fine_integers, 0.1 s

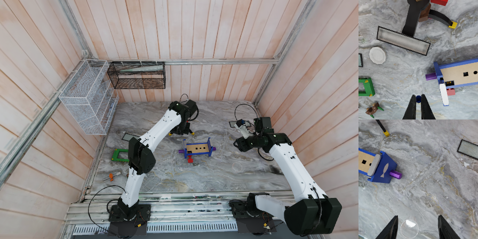R 285 -267 181, 47 22 -85, 42 -91 0, 52. L 360 55 173, 21 8 -97, -19 -97 -12, 7. Camera -117 59 880, 63 -1 -78, -2 -100 0
28460,-26683,18068,-28462,-6238,-7997,5153,36008,5508,17285,-30108,3079,-3159,740

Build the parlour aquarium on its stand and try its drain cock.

28451,-26674,18346,-28486,-6242,-8127,5234,34021,3110,17702,-29986,983,-3832,0
